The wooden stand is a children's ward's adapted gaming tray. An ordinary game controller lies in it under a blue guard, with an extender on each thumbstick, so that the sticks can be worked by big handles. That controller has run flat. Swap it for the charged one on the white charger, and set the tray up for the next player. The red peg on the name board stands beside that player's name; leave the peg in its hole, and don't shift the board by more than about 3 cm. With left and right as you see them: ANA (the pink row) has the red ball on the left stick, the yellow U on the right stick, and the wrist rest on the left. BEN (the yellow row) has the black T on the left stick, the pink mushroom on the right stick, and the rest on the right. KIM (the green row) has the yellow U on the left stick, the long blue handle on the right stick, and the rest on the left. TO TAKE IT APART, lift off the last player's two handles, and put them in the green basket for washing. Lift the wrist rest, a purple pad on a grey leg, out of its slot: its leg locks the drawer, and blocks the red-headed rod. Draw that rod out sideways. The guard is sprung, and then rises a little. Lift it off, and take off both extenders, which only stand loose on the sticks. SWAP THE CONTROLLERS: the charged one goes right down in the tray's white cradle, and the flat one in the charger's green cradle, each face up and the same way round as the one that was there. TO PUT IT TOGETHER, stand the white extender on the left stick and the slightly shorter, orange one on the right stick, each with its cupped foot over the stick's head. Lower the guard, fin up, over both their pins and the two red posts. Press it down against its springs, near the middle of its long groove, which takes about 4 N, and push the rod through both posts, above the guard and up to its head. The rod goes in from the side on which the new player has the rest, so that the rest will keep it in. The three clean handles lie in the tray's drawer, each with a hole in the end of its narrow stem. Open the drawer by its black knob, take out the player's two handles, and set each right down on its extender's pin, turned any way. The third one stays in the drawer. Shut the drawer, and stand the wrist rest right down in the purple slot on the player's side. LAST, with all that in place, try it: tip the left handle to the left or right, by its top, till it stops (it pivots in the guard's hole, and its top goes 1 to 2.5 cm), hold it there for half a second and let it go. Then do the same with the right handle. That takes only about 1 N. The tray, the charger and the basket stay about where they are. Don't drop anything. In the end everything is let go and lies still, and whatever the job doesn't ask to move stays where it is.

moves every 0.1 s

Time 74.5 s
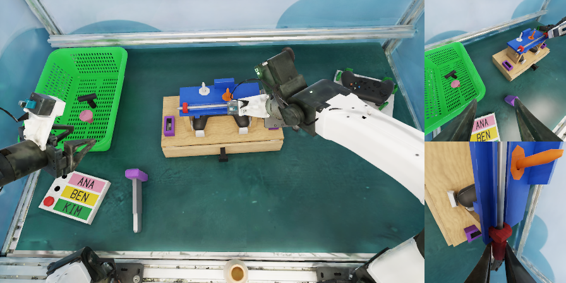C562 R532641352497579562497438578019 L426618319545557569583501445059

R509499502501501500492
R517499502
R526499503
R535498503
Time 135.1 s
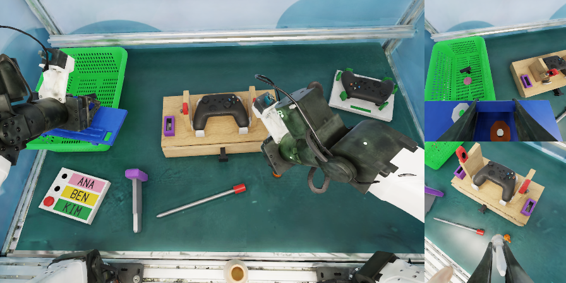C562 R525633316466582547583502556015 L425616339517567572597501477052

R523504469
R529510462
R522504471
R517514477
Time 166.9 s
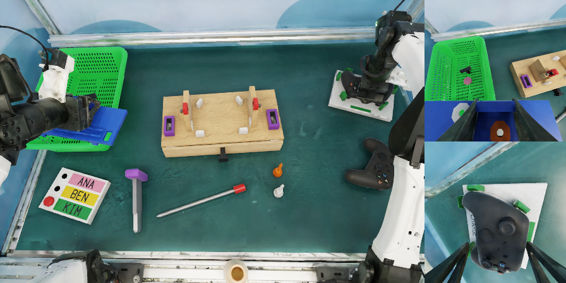C562 R611665379523595521468528410090 L425616339517567572597501477052

R501514502
R501513501
R500512500
R500512500
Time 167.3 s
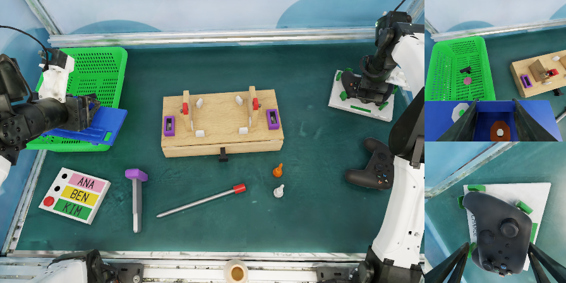C562 R611666380523595522468529410090 L425616339517567572597501477052

R500512499
R500512499
R500512499
R500511499
R500511499
R500511499
R500511499
R500511499
R500510499
R500507500
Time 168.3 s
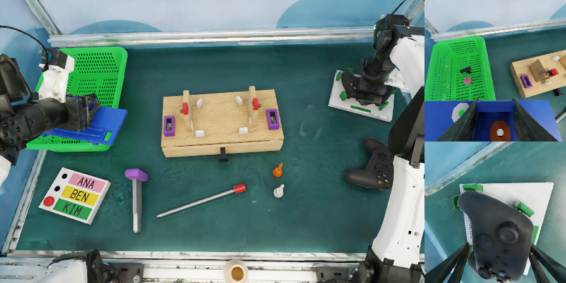C562 R611668379523595521469527409090 L425616339517567572597501477052

R500503500
hold
hold
hold
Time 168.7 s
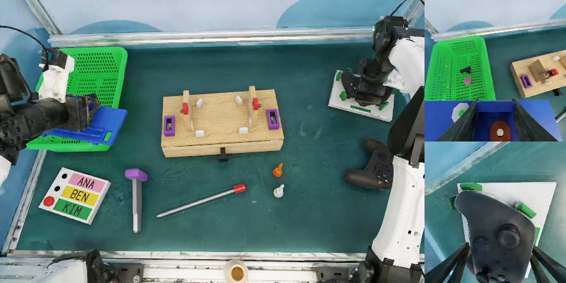C562 R611669379523595520469527409090 L425616339517567572597501477052

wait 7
R500498500500500500492
R500498500500500500492
R500498500500500500484
R500498500500500500484
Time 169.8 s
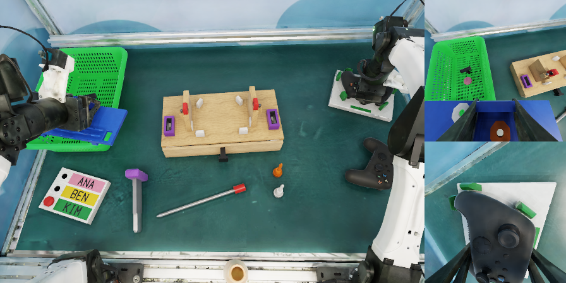C562 R611669379523595521469527409076 L425616339517567572597501477052

R500498500500500500484
R500499500500500500484
R500498500500501500492
R500498500500501500492
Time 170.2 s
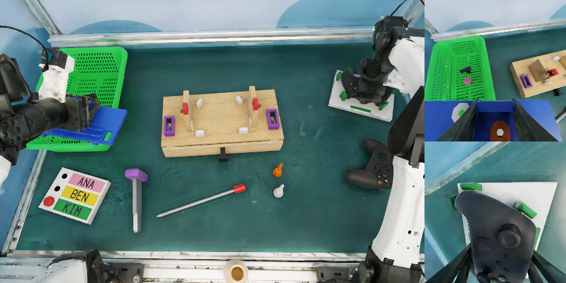C562 R611669379523595521469527409075 L425616339517567572597501477052

R500490500500500500492
R500482500
R500473500
R501466502
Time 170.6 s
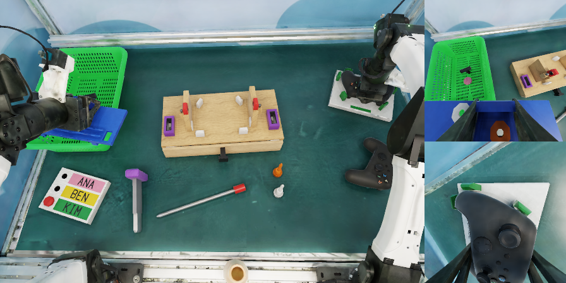C562 R610666379522596519469525408075 L425616339517567572597501477052

R501462502
R500462501
R498463496
R496464492
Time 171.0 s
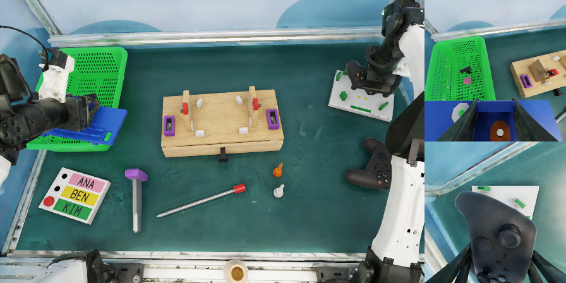C562 R610657379522596520469526409075 L425616339517567572597501477052

R496473493
R497479497
R498481501503500498490
R499481504505500498490
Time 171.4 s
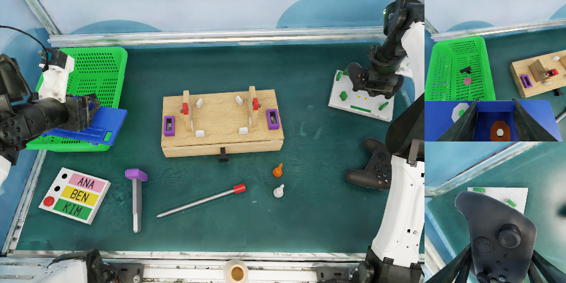C562 R610656376521596516469522408075 L425616339517567572597501477052

R500481506506500498490
R501481506506501498490
R500481506506500498490
R500481506506500498490
R500481506506500498490
R499481506506500498490
R499481506506500498490
R500482506506501498490
R501482506506501498490
R501482506506501498490
R501482506506501498490
R501482506506501498490
R501482506506501498490
R501482506505500498490
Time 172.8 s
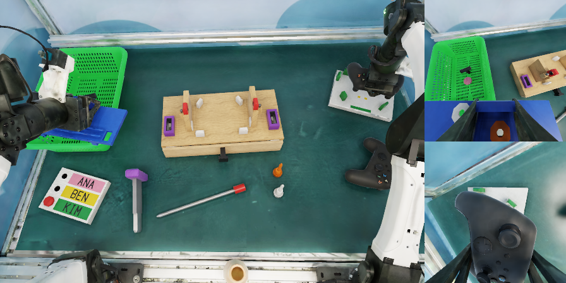C562 R610655376521596516469522408075 L425616339517567572597501477052

R501483505505500498490
R501484504504500498490
R501488501503500499490
R501489501
R500489501
R500489501
R500489501
R497486498502496499490
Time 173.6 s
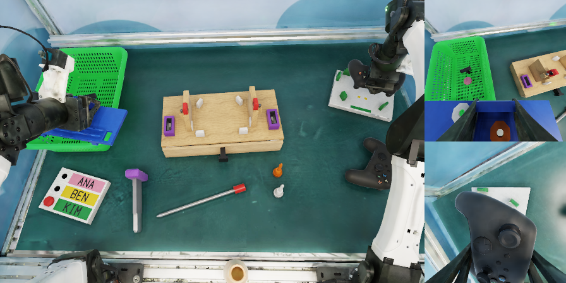C562 R610654377521596518469525408075 L425616339517567572597501477052

R494483496501492499490
R488480491500484499490
R482480488498478500490
R476481485496473501490
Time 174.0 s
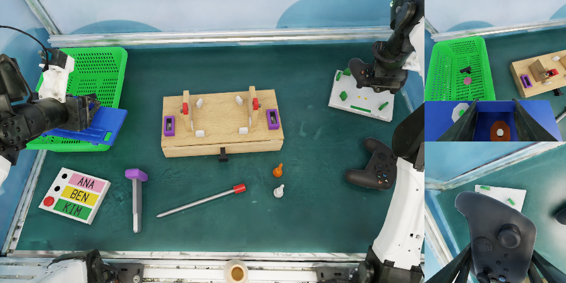C562 R608648374520596521480525405075 L425616339517567572597501477052

R474482486496471502490
R472486483495470502490
R472489480494469502490
R471492479494469502490
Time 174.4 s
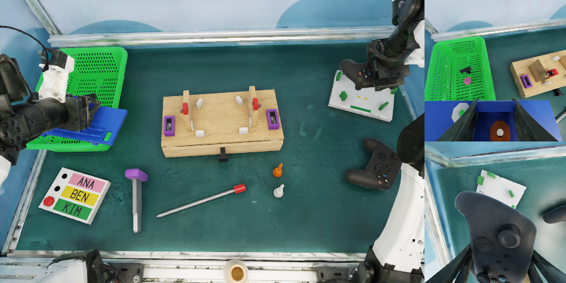C562 R601642370514596523506523403075 L425616339517567572597501477052

R470494479495469503490
R469498478496469503490
R469500479497469503490
R468501481499468503490
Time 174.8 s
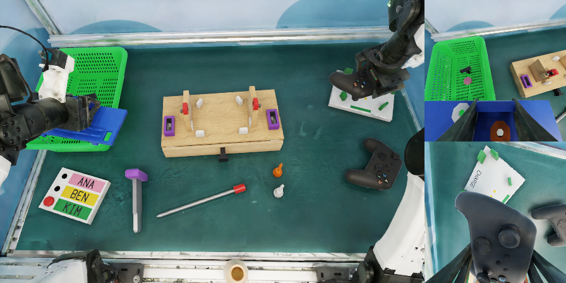C562 R594640362506598520532518407075 L425616339517567572597501477052

R468501485500468503490
R469503486501468504490
R469505487501469504490
R472513489501469504490
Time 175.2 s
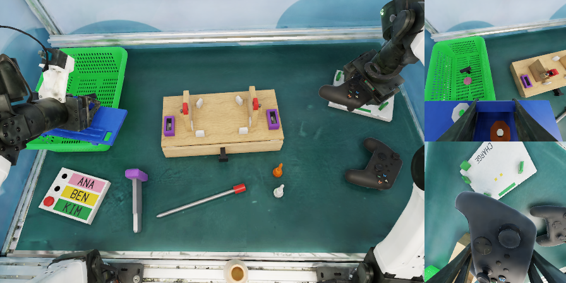C562 R586641356499598520556517419075 L425616339517567572597501477052

R475519491501469504490
R477525493502468504490
R478528494503468505490
R478528495505468505490
